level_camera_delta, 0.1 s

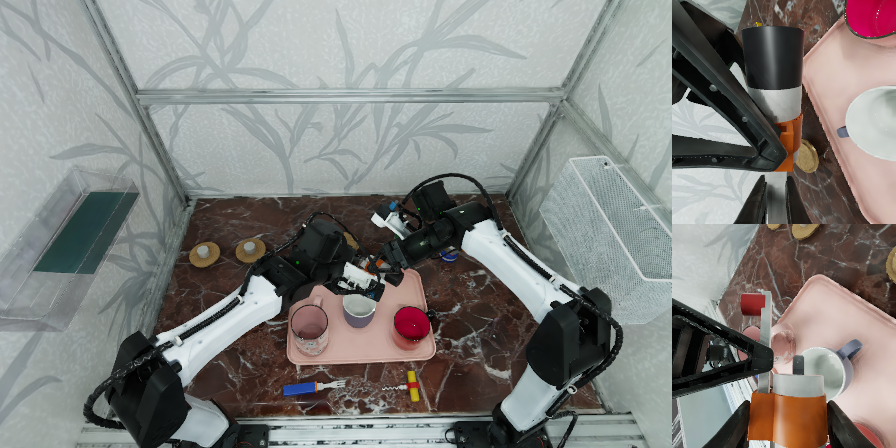R 96 666 431, -73 68 -2, 54 59 60, 50. L 47 659 437, 59 61 54, -33 78 -53, 13. Camera 889, 0 77 64, 100 0 0

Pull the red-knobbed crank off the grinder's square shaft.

R500498500501499500459 L502497497499501500487
